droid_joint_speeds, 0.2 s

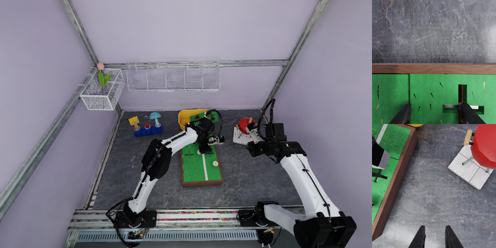R joints 1 65 62 -54 -11 -17, 288 -268 201, 54 20 -82, 35 -94 0, 20. L joints -43 129 109 -48 13 43, 358 -81 67, 10 -41 -91, -99 -5 -9, 55. Camera -118 54 877, 64 0 -77, -1 -100 -1

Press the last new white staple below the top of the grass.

[0.00, 0.00, 0.00, 0.00, 0.00, 0.00, 0.79, 0.00, -0.01, 0.04, -0.05, 0.00, 0.00, 0.40]
